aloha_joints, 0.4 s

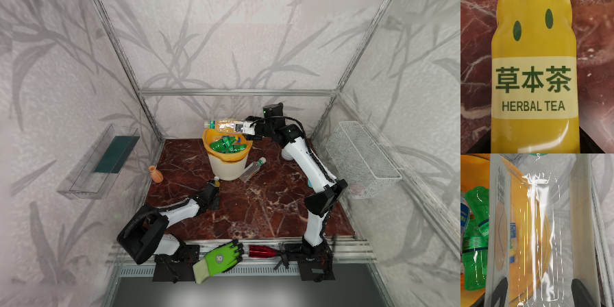R joints 28 111 127 -44 -11 -68, 464 -13 373, 66 59 -47, 62 -8 78, 60. L joints -36 80 30 -14 -12 -20, 254 165 22, 49 -9 -87, -21 -98 -2, 65. Camera -122 68 888, 64 -1 -77, -1 -100 1
[-0.622, 1.394, 0.529, -0.242, -0.218, -0.353, 0.70, 0.493, 1.945, 2.213, -0.772, -0.195, -1.179, 0.65]

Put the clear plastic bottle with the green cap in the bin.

[-0.610, 1.413, 0.528, -0.202, -0.203, -0.353, 0.56, 0.481, 2.077, 2.354, -0.817, -0.230, -1.189, 0.64]
